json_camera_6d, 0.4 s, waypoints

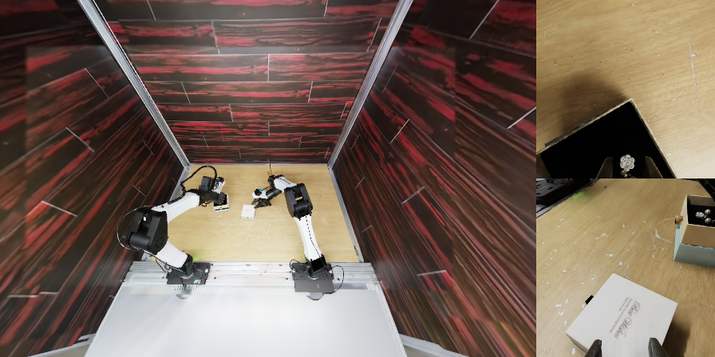R -82 162 922, -83 56 6, -43 -70 57, 33. L -287 114 937, 18 14 97, 95 24 -21, 22. Camera 893, -1 -63 -78
{"right": {"position": [-0.082, 0.162, 0.922], "rotation": [-0.362, -0.449, -0.817, -0.431, -0.697, 0.574], "gripper": 0.033}, "left": {"position": [-0.287, 0.114, 0.937], "rotation": [0.265, -0.960, 0.088, 0.948, 0.243, -0.208], "gripper": 0.022}}

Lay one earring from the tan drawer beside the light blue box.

{"right": {"position": [-0.082, 0.162, 0.922], "rotation": [-0.362, -0.449, -0.817, -0.431, -0.697, 0.573], "gripper": 0.032}, "left": {"position": [-0.288, 0.129, 0.952], "rotation": [0.259, -0.961, 0.099, 0.950, 0.236, -0.203], "gripper": 0.021}}
